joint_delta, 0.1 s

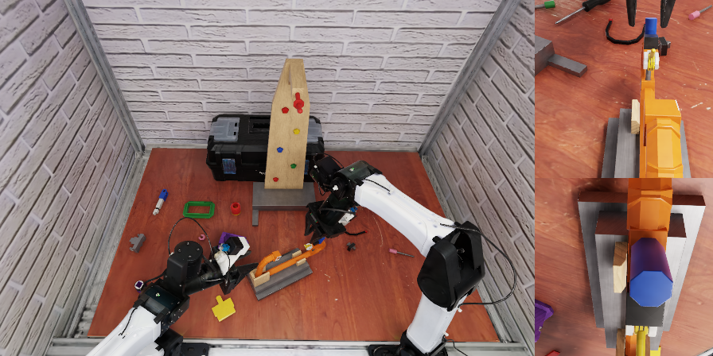R joints 32 104 94 -75 -22 94, 272 -62 155, -15 36 -92, -88 -47 -4, 23. L joints -28 40 17 0 29 12, 200 103 161, 47 -81 -34, -86 -50 0, 35. Camera -116 65 887, 63 -1 -78, 1 -100 1

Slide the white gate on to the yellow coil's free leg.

R503452491482511442512 L599548520450547555501
